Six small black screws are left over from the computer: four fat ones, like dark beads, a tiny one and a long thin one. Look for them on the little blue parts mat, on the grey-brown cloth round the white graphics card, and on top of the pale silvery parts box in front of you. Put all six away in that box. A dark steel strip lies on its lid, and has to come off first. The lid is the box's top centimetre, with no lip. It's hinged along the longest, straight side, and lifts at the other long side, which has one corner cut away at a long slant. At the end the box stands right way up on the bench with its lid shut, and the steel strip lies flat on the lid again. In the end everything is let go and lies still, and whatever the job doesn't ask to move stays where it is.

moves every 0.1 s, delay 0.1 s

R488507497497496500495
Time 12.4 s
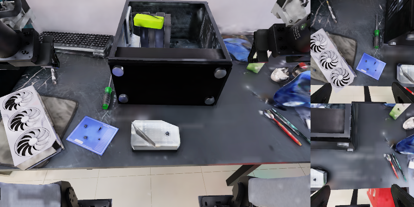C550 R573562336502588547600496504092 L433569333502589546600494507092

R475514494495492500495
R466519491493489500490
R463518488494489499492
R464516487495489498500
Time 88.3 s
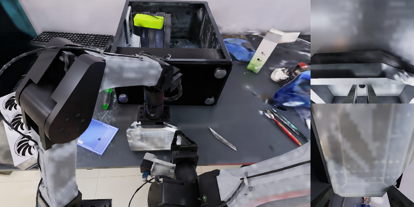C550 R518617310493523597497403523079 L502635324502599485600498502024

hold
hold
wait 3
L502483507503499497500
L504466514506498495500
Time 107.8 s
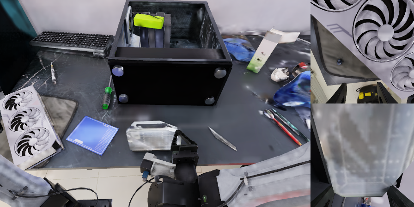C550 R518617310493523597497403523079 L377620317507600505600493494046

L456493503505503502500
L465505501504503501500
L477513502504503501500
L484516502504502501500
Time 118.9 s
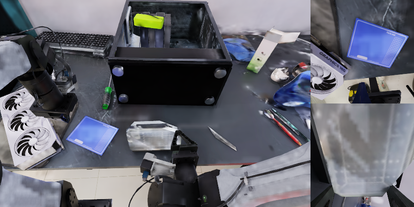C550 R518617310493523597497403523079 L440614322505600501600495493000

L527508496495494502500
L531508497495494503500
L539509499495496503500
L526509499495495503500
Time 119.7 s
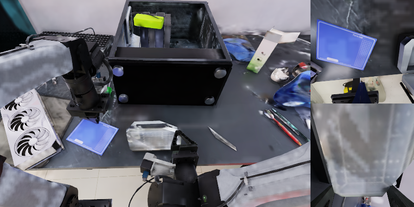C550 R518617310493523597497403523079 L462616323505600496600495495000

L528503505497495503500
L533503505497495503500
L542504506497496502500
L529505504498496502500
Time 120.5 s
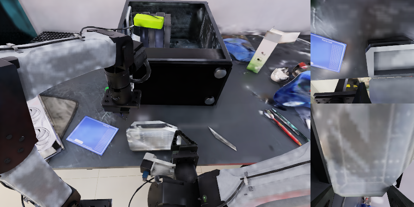C550 R518617310493523597497403523079 L484616325503600492600497498000

L531506501496496502500
L536505501496496502500
L540506501496497501500
L530518498496497501500
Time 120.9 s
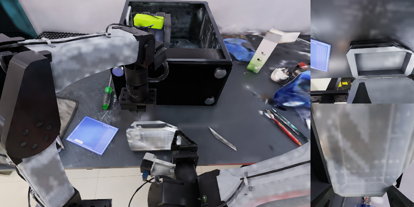C550 R518617310493523597497403523079 L495616326503599489600497499000

L519527497497497502500
L511527497497497502500
L505530493496498503500
L500530490496499504500
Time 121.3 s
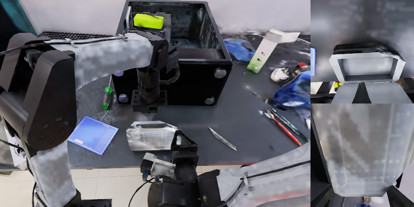C550 R518617310493523597497403523079 L500620327505599489600495502000

L499530489496499505500
L499526490496500505500
L498524491496500504500
L497524492496500504500
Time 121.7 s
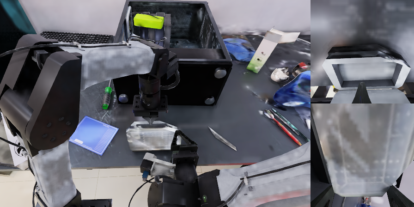C550 R518617310493523597497403523079 L500624326505599489600495502000

L497524491496500504500
L497524491496500504500
L497523491496500505500
L497520491496500505500
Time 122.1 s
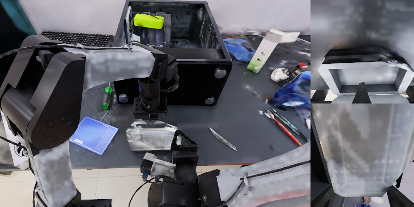C550 R518617310493523597497403523079 L500627326505599489600495502000

L498517492496500504500
L498515492497500504500
L498515492497500504500
L498515492496500504500
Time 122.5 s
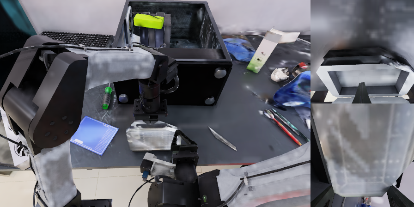C550 R518617310493523597497403523079 L500628326505599489600496502000

L498515492496500504500
L498512493497500503500
L498507496
L499502499
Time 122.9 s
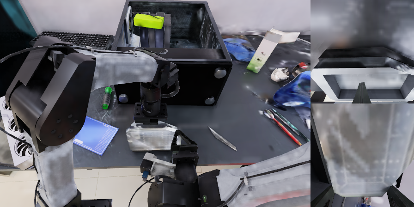C550 R518617310493523597497403523079 L500631324502599485600499502000

hold
hold
L502480508503499498509
L504459516506499496509
L498451518508499495518
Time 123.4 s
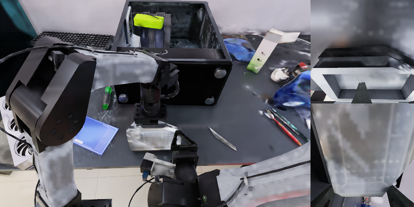C550 R518617310493523597497403523079 L499629323501599484600500503007

L492452518509500494512
L474466511508500496521
L463477510509501497516
L455486505508502499507
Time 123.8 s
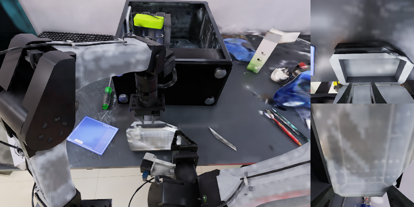C550 R518617310493523597497403523079 L495620326505599489600496505034

L452492502506504501511
L451495501506505501511
L451495501506505501505
L464493502506505501500
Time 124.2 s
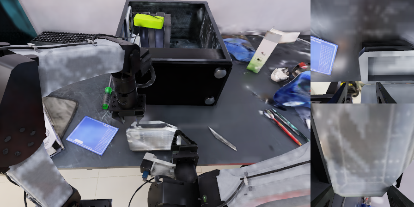C550 R518617310493523597497403523079 L480621324505599490600496504044

L464492502506505501500
L460494501505505501500
L452494499505504502500
L465493501505504501500
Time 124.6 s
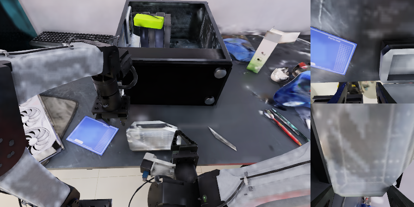C550 R518617310493523597497403523079 L469621323504600492600496503044

L465493500505505501500
L461494499505505501500
L452495498504505502500
L466494500504505502500
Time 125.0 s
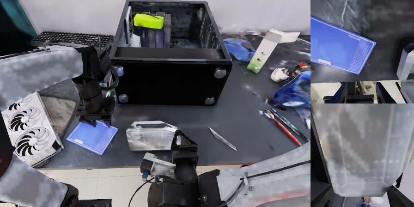C550 R518617310493523597497403523079 L458621322505600493600495503044

L466494499504506502500
L461494498504505501500
L452494497505504501500
L451493498505506502500
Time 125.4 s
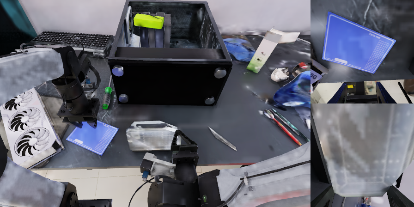C550 R518617310493523597497403523079 L446622322505600494600495502044

L453493497505507502500
L452492498505507502500
L467492498504507502500
L467492498504507502500
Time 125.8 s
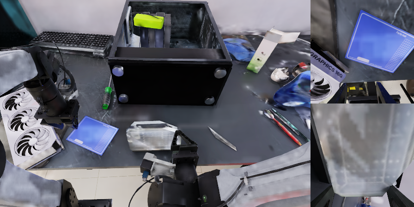C550 R518617310493523597497403523079 L432622320506600496600494501044

L462491500505506502500
L453490500506505502500
L466490503505505502500
L465490505505506502500
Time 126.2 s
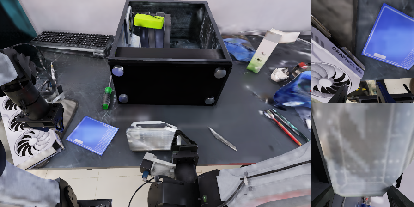C550 R518617310493523597497403523079 L422622318506600497600494500044

L460489506506506502500
L451489505506505502500
L465489506506505502500
L465489506506506502500
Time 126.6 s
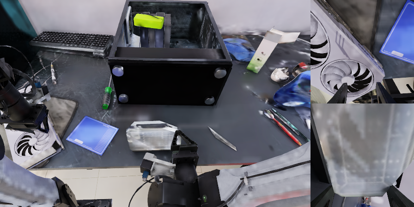C550 R518617310493523597497403523079 L410622317505600498600495498044

L461488506506505501500
L452488505506504501500
L466489505506504501500
L466489504506505501500
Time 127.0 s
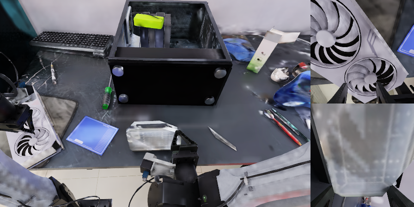C550 R518617310493523597497403523079 L399621317505600500600495497044

L461488504506505501500
L452488503506504501500
L466489502505504501500
L467489502505504501500
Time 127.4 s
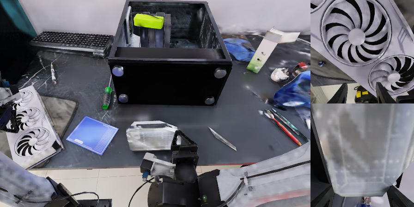C550 R518617310493523597497403523079 L387621317505600503600495496044

L462488502506504501500
L452488501506503501500
L466490500505503501500
L466491501505504501500
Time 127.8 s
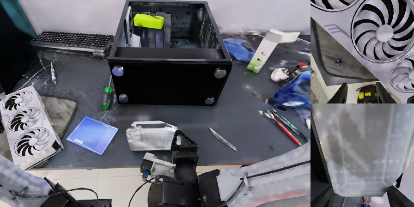C550 R518617310493523597497403523079 L376621317506600505600495495044

L462492501506504501500
L459493501506503502500
L471505499505502501500
L482512501504503501500
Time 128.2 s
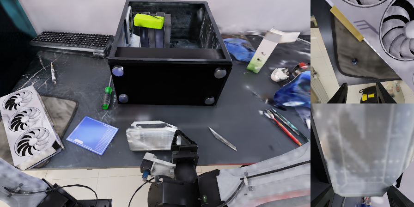C550 R518617310493523597497403523079 L367622316506600506600494493044

L487516501504502501500
L492513498503502500500
L497514495
L498513496
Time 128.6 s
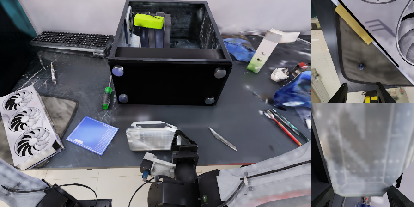C550 R518617310493523597497403523079 L364627317504600508600497491044

L499512497
L499511496
L498509496
L498509497
